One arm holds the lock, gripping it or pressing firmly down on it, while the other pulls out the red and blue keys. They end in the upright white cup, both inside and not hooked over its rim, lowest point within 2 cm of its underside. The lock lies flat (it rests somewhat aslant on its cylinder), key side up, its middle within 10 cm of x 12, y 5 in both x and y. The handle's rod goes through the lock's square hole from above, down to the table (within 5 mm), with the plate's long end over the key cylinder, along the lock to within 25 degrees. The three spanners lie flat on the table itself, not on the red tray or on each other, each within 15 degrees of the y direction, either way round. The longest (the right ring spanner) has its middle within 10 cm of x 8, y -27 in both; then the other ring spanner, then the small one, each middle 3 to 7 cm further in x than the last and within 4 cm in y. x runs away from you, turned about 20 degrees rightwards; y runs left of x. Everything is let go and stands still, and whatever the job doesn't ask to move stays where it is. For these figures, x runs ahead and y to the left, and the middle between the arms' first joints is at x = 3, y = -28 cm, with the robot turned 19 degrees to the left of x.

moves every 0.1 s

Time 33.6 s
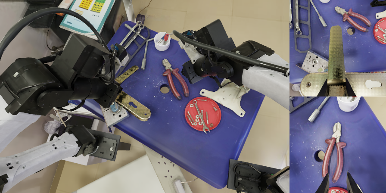C571 R520641317467589533587514548026 L465617296529590532579496439022

R516518462494510492500 L486502505507518488490
R517519461494510492500 L487504508508520486490
R517519462494510492500 L490505507508520487490
R517519462494510492500 L492504508510522485490
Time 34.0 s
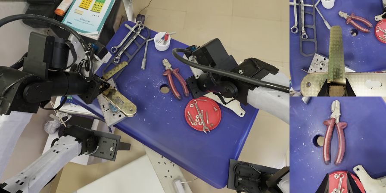C571 R524643307474591531590511542026 L457618300538586534575492435022

R519519461494511491500 L492503510511524483490
R517518465494510492500 L495502509511522484490
R516517467495510492500 L495501510513525482490
R516517468495509492500 L492503513514525480490
